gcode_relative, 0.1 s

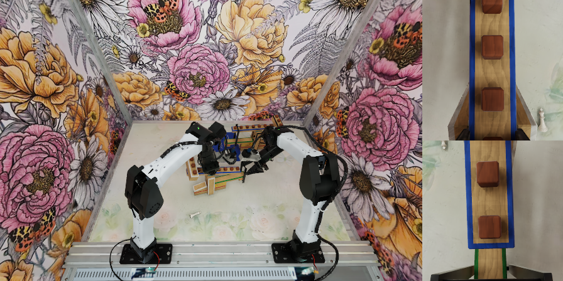R 327 -120 116, -20 68 -70, 97 24 -5, 47. L 286 42 176, 3 -18 -98, -97 -25 2, 31. Camera -124 54 866, 64 -1 -77, -1 -100 1

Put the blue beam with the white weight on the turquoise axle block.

T1 G91 G1 X-0.1 Y1.1 Z0.1 A0.0 B0.0 C0.0 S1.5
T2 G91 G1 X0.0 Y0.0 Z0.0 A0.0 B0.0 C0.0 S0.0
